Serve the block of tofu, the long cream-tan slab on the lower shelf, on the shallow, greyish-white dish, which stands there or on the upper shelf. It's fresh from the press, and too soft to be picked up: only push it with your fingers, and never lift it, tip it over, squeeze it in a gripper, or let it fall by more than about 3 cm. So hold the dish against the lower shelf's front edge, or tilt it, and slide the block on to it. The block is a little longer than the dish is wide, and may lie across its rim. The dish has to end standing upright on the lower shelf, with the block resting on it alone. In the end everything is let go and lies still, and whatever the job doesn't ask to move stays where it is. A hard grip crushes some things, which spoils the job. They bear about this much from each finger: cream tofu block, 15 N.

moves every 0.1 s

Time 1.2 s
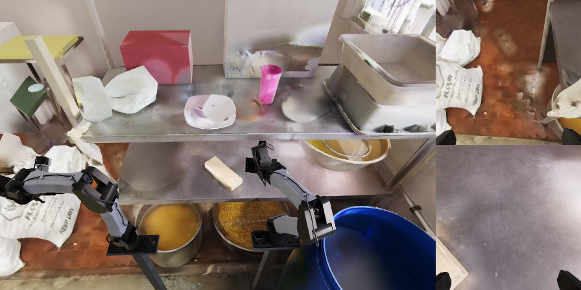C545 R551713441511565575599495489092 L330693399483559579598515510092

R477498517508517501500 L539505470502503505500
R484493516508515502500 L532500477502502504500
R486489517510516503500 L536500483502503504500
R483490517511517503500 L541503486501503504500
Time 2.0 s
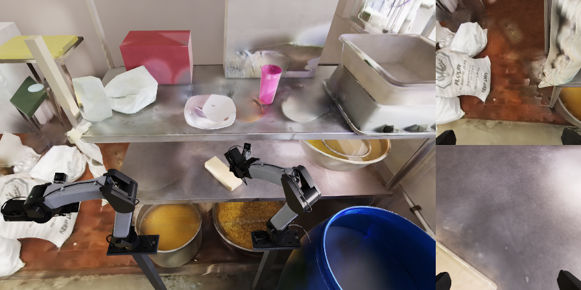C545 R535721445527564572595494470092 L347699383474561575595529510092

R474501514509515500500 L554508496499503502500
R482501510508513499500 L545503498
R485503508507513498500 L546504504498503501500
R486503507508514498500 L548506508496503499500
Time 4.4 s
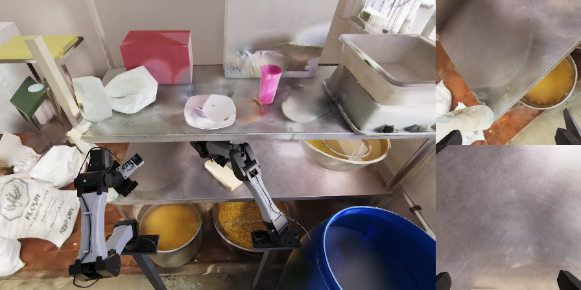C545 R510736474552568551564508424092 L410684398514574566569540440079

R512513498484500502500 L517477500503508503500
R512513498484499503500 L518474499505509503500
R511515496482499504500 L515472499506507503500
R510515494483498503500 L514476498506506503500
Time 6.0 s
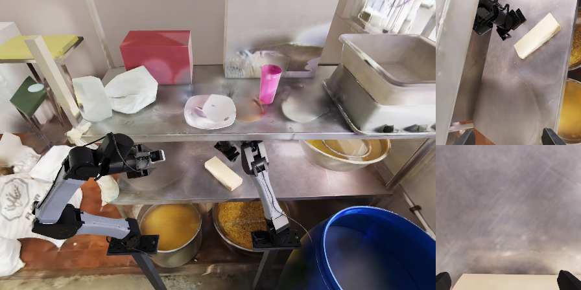C545 R515740476517597519565503424092 L439653395547558567521566428059

R506509486484498507500 L516464513514508508495
R506510485484498507500 L519466515514508510495
R506511482483497508500 L522464518514509510500
R505510483486497505500 L513475513511506508500
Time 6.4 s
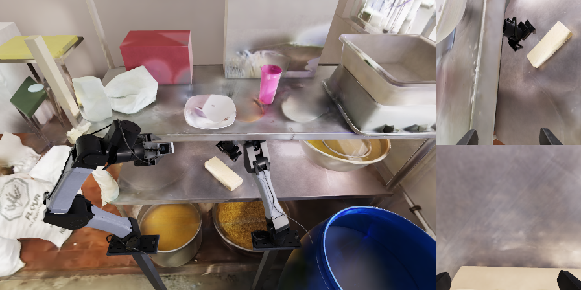C545 R516740475507599511565504424092 L448643400550554568508575434054

R504510483486497505500 L514478513512506508494
R503510483485497506500 L517478514512506509494
R503510483484498507500 L520467516515507508500
R505510482483498509500 L525468518517507509500
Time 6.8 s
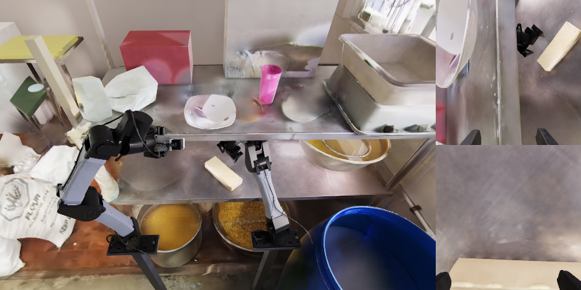C545 R515741474500600505566504425092 L456638404551552569498580440049

R505511480483498509500 L525474518517506510500
R504510479483498509500 L521477516516505509500
R502509481486498506500 L514478511514503505500
R501508483488498503500 L511478510513502503500
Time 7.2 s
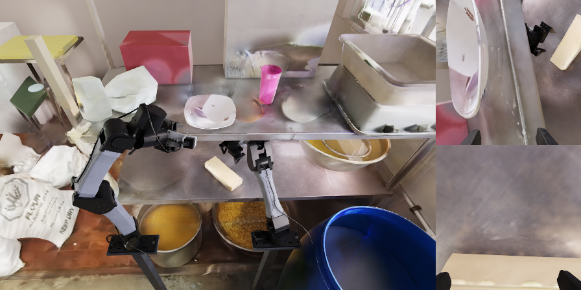C545 R517742472490599496566504425092 L465634409550551570483585451049

R501507485490498501500 L510478508512502502500
R501507487491498500500 L511477509512501501500
R502508487492499499500 L511480509511501500500
R503508487492499498500 L509482508510500500500
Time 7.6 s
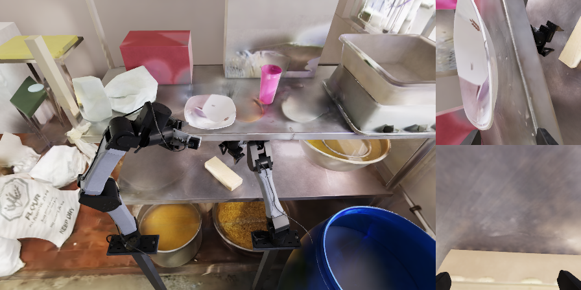C545 R516742471488599493567503426092 L469632411550548572477587457049

R504507488493500498500 L507481507510500499500
R503504491495500499500 L508480507509500498500
R502501495497500499500 L507480507509500498500
R501499498 L507480507509499497500
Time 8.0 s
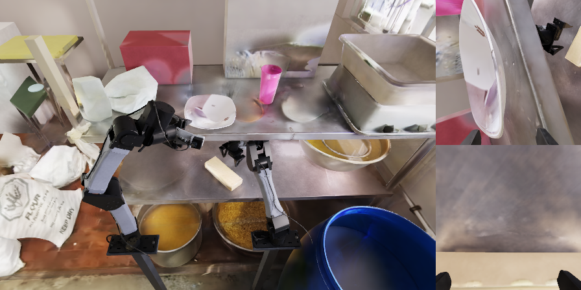C545 R517743469490599488568498426092 L472631412550546573474589462049

L505483506507499497500
L503483504506499496500
L501484504505498496500
L499485503505498496500
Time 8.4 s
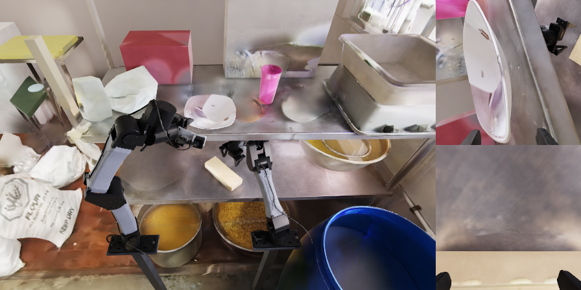C545 R517743469490599488568498426092 L473630413551545573473589464049

L499486503505498496500
L499488503504498497500
L499489503504498497500
L499491502503498497500
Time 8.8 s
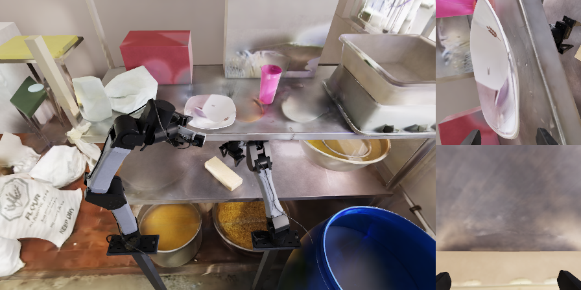C545 R517743469490599487568498426092 L473628413551542575475591466049

L500495501
L499498500
hold
hold
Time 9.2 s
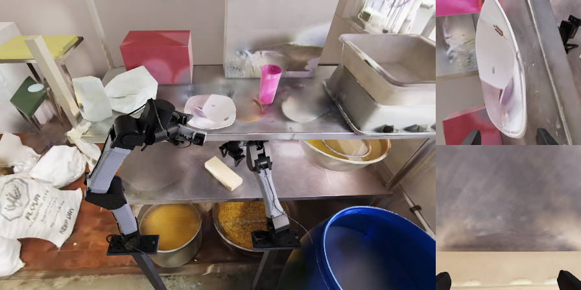C545 R517743469490599487568498426092 L473627414550540576477592467049

hold
L499501499
hold
L498500499
L498500499
L498500499
L498500499
L498504502
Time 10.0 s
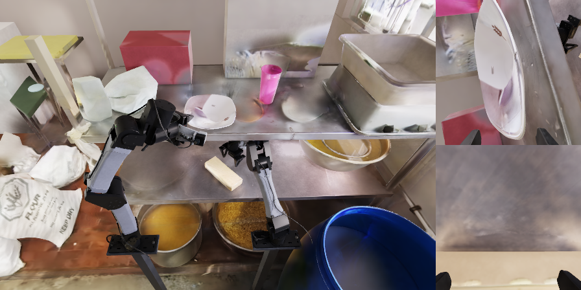C545 R517743469490599487568498426092 L473627414550541576476591467049

L497508505499501499500
L500511512
L504510517500502496500
L513507520501503496495
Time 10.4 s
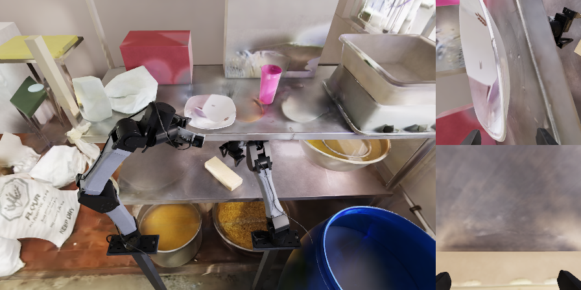C545 R517743469490599487568498426092 L471633417547543577475590465048

L519504519501504496495
L520499514501504496500
L519501513501504497495
L519505513500504499495
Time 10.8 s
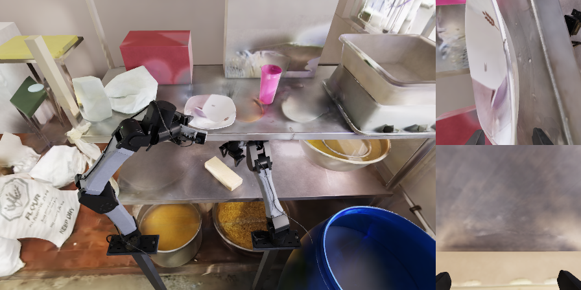C545 R517743469490599487568498426092 L473632421549539578479592467041

L518509514499504500500
L518509513499504500500
L518510513499504501500
L517509511498503501500
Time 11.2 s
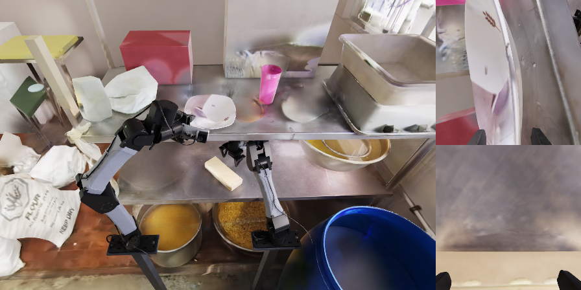C545 R517743469490599487568498426092 L475633423550539578479592468040

L515510508498503501480
L513510506498503501480
L511509504499503500469
L509509503499503500479
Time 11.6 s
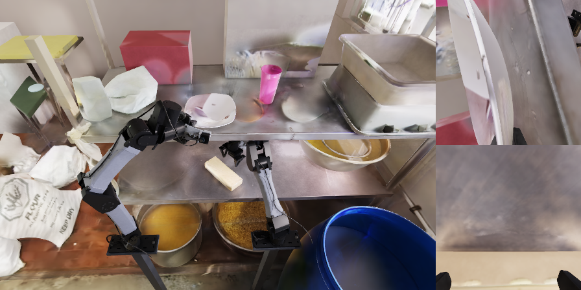C545 R517743469490599487568498426092 L476636424549541577476591466007

L508505502499503499492
L504496501501502497500
L504496500500502497500
L504496500500502497500
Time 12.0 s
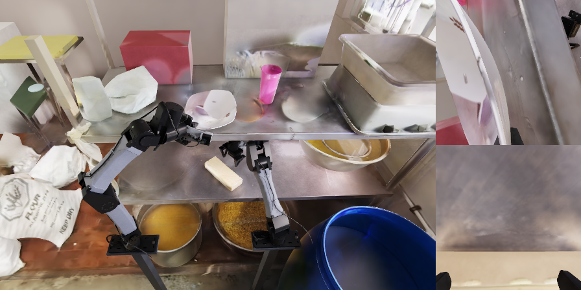C545 R517743469490599487568498426092 L477637425549542576476591466004

L504496500500502498496
L504497500500502498496
L504496500500502498496
L504496500500502498496
L503496500
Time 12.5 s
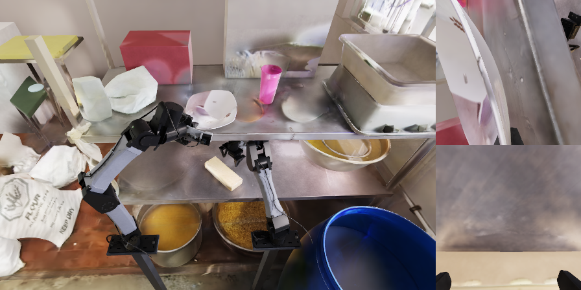C545 R517743469490599487568498426092 L477637424550542576476591466004

L503497501
L502497501
L501497501
L501497501
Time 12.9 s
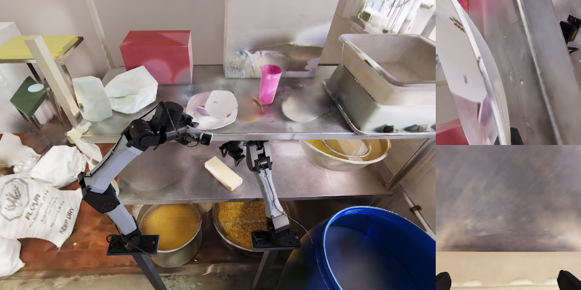C545 R517743469490599488568498426092 L478638424551542575476591466004

L500497501
L500497502
L500497502
L500497502
L499497501
L499497501
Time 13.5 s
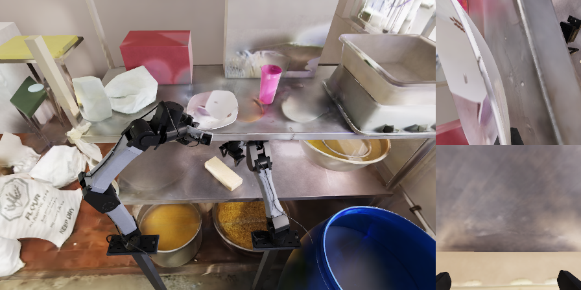C545 R517743469490599488568498426092 L478637424552542575476591466004

L499497501
L499492498
L498487495
L490488483501504500496
L481495470500508503496
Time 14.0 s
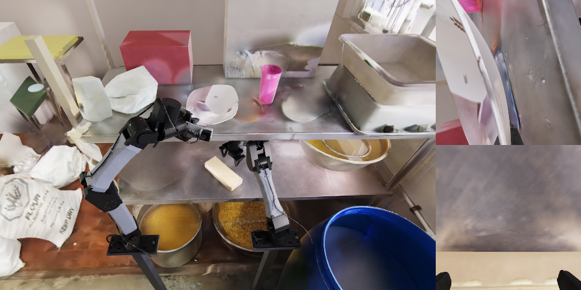C545 R517743469490599488568498426092 L478632424553538576479592468004

L476502465499510505496
L474504454499513505496
L476507449499514504496
L479512446499515505496
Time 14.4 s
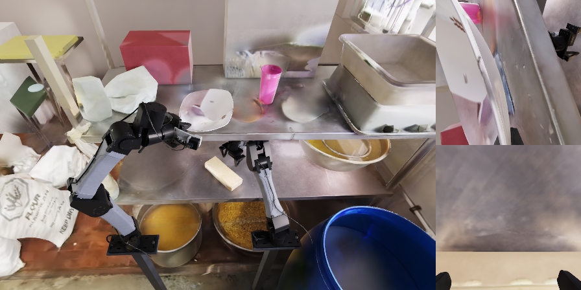C545 R517743469490599488568498426092 L472630415559538571475593472004

L485514461499511505496
L491518463499509505496
L497522462500507505496
L499526455500507506496
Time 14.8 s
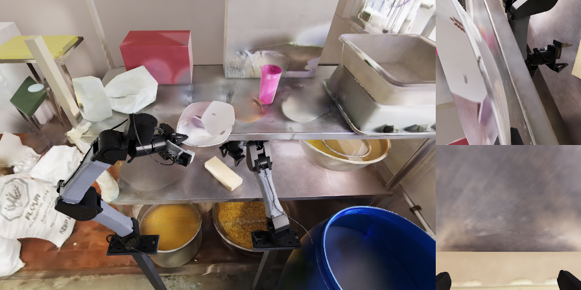C545 R517743469490599488568498426092 L471634398569539561468592477004

L494518470500502504496
L490518478501496502496
L491521480502492502496
L494527472503493503496
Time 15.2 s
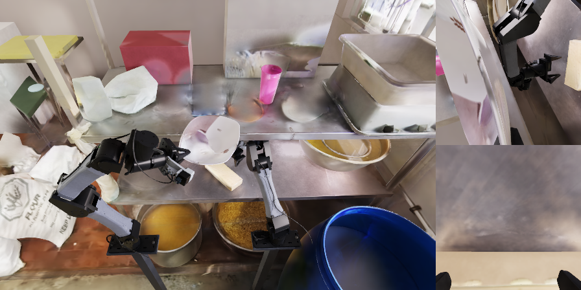C545 R517743469490599488568498426092 L474638386573540556464591481004

L494520481502493502496
L492524489502490502496
L491527491503488502496
L494534484504489503496
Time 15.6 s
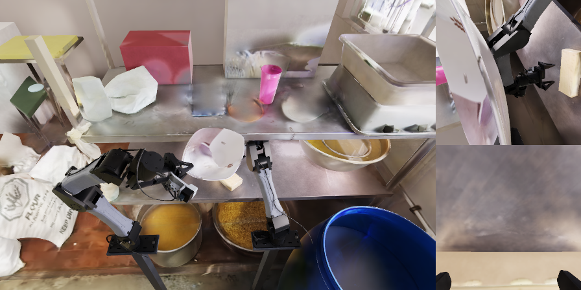C545 R517743469490599488568498426092 L477644376573540555463591482004

L493527488503491503496
L491532498503489503496
L491539503504487503496
L493549501504488505496
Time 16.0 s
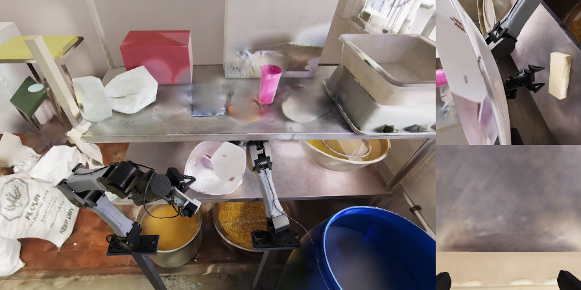C545 R517743469490599488568498426092 L478655371569543557460590480004

L492534501504491502496
L491529505502490499496
L490530509502489497496
L490539509502489498496
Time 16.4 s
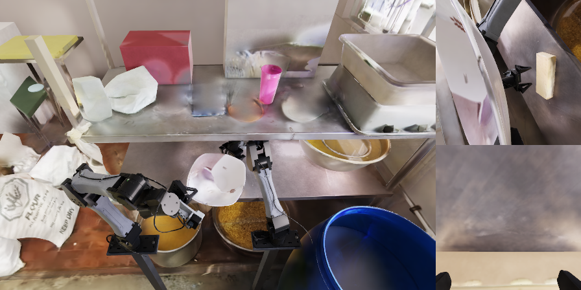C545 R517743469490599488568498426092 L479667369565547559458588477004

L490529508503491499496
L491527509503492498496
L491529509502492497496
L490540509502491498496
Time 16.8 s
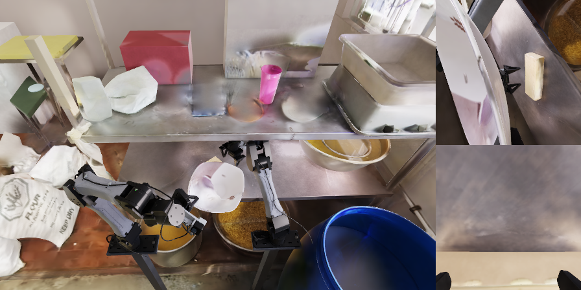C545 R517743469490599488568498426092 L479679369563550560458586473004

L490530510503492499496
L490529509503492498496
L491531509502492497496
L489541509502492499496
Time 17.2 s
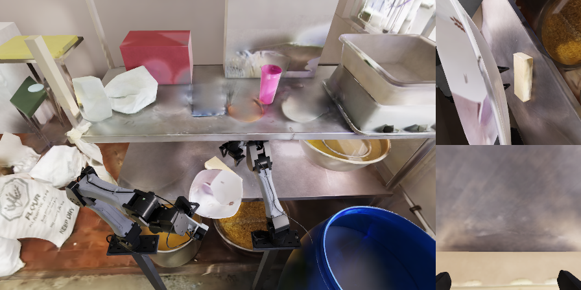C545 R517743469490599488568498426092 L479690369560551562458585469004

L489531509503493499496
L489530509503493499496
L490533508502493498496
L489543508502493500496
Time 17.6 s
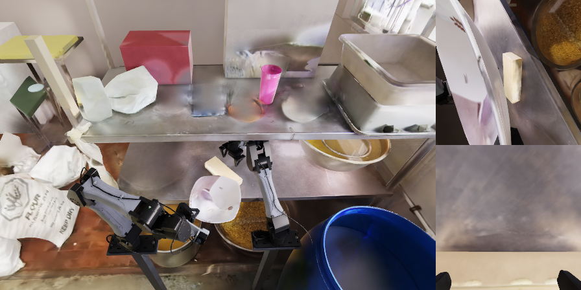C545 R517743469490599488568498426092 L478701369558553562460585466004

L488534508503494501496
L489534507503494501496
L490538506503494501496
L488549506503493503496
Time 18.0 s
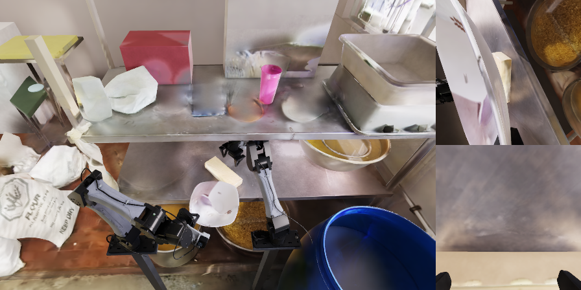C545 R517743469490599488568498426092 L478711369556554563462584462005

L487540506504494504496
L487538505503494503496
L487539505502494502496
L484547506503494503496
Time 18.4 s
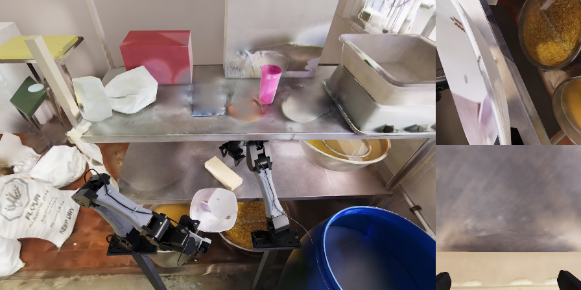C545 R517743469490599488568498426092 L477723369553556564462583458005

L483539507504495504496
L482538506503495503496
L483538505503494502496
L481547506503494503496
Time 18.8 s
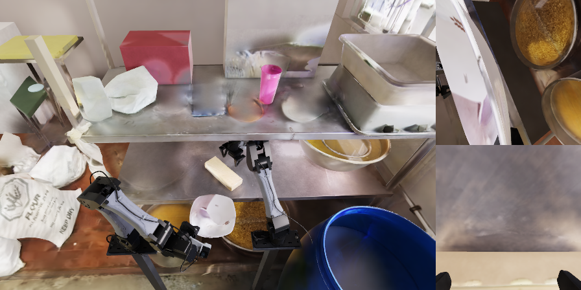C545 R517743469490599488568498426092 L477734368550559564463581455005

L480538508504495505496
L480536513504496504496
L483534516505496502496
L482538519506496502496
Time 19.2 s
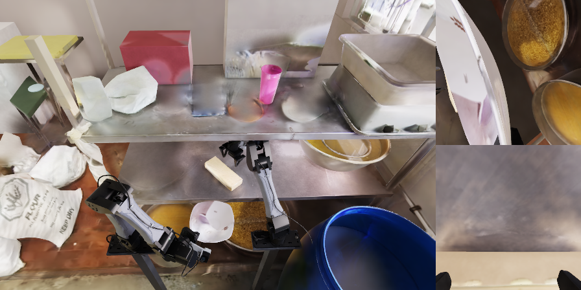C545 R517743469490599488568498426092 L476744367549560563463580452005

L481531519506497504496
L483523520506497503496
L486517519507498503496
L484518519508499504496
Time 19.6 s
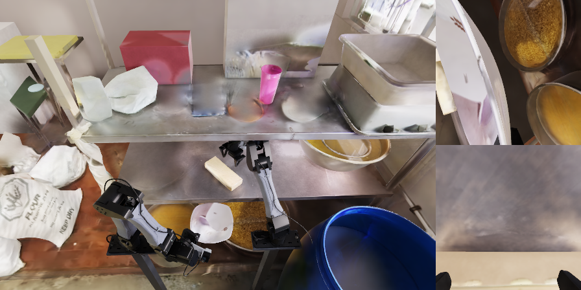C545 R517743469490599488568498426092 L476753370549561563466579450005

L480519519508499506496
L479516518508499507496
L480513517508499507496
L480512517508499507496
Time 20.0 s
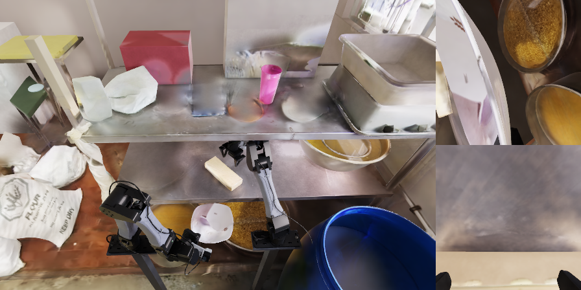C545 R517743469490599488568498426092 L476757371550560562466580450005

L478513517508499507496
L477514518508498508496
L477512516508498508496
L477509515508498508496
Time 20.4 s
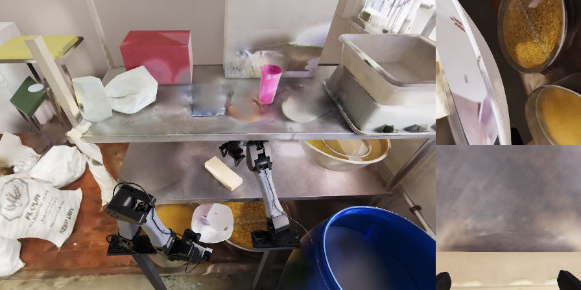C545 R517743469490599488568498426092 L477759373550560563466580450005

L477506513508499507496
L476506514508499508496
L474506514508498509496
L474506514508498509496
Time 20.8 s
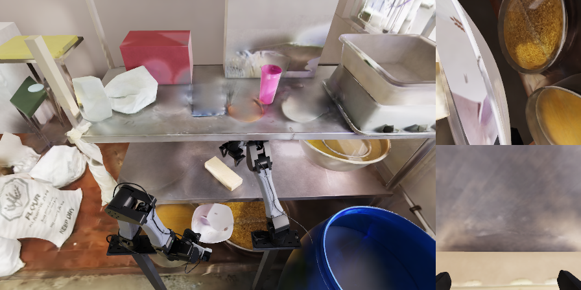C545 R517743469490599488568498426092 L476760373550560563466580451005

L477505513508498508496
L482503511507498507496
L488500509506498505496
L493499506504499503496
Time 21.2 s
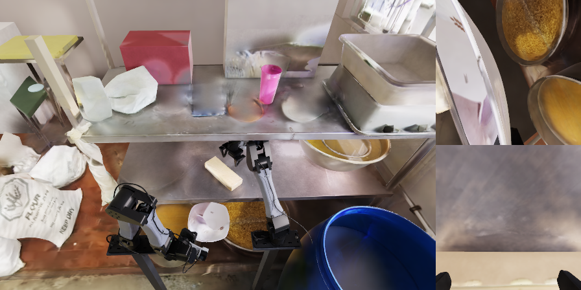C545 R517743469490599488568498426092 L472761375546560566462580454005

L496498504503499501496
L498499502
hold
hold
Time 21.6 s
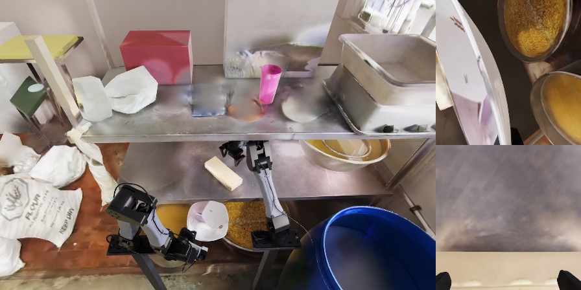C545 R517743469490599488568498426092 L471760376545558567462581455005

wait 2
R499505500499500502500 L500501500
R499511500497500503500 L500502501
R497520499495500505500 L500505503499500501496
R495529498493499507500 L501506505
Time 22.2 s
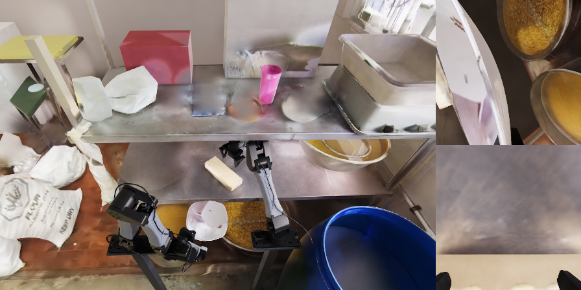C545 R517746469488598485567497426092 L470761377543559568460580456005

R491527495494499507500 L503504503
R488522491495499507500 L506502499497501498496
R487513488496499505500 L507500497497501497496
R486507487497499504500 L507500497497501496496
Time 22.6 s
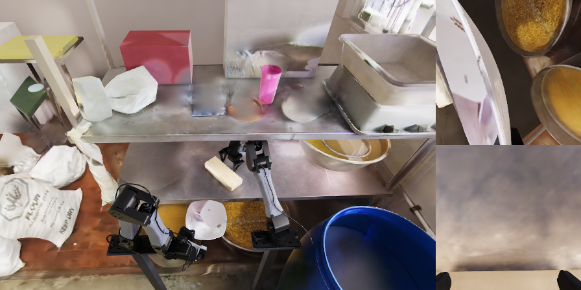C545 R515752467483597481567497426092 L469762378542559569459580457005

R485502487 L507500497497501496496
R481500483 L507500497497501496496
R476496480 L507500497497501497496
R474491480 L505501497497501498496
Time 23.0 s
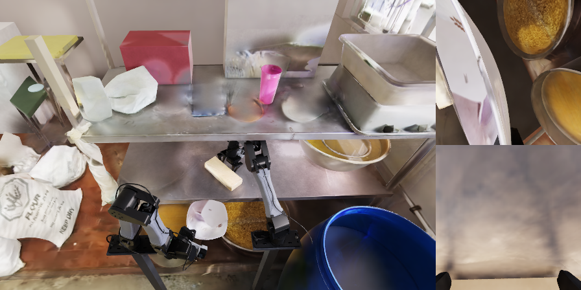C545 R513755466482596479568496426092 L470762378544558568461581456005

R500500500500500500500 L500500500500500500496
R500500500 L500500500
R501500502
R501501495
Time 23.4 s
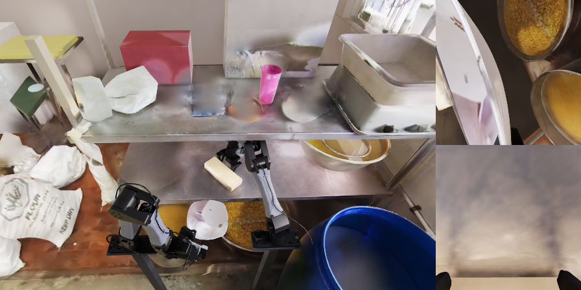C545 R512755467481597482567499426092 L470762378544559568462581455005

R501501493497499499500
R502501493497499499500
R502502492497499499500
R503496492496498499500
R504490491496497500500
R504486491496496500500
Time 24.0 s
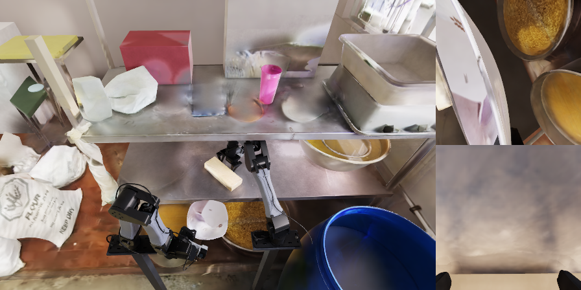C545 R512754466482596480568498427092 L470762378544559568461581456005

R504485492496496500500
R502488492496498500500
R500492490497499500500
R498498487496499500500
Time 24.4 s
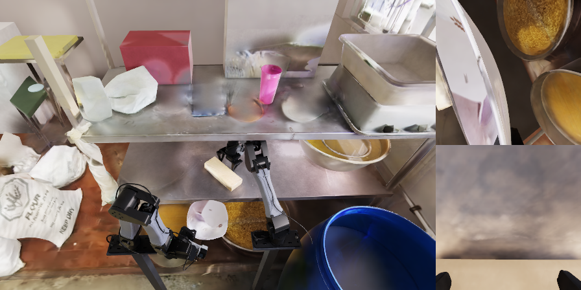C545 R512750466482596479570498429092 L470762378544559568461581456005

R495499486497500500500
R494498485497500500500
R491496485
R487492484
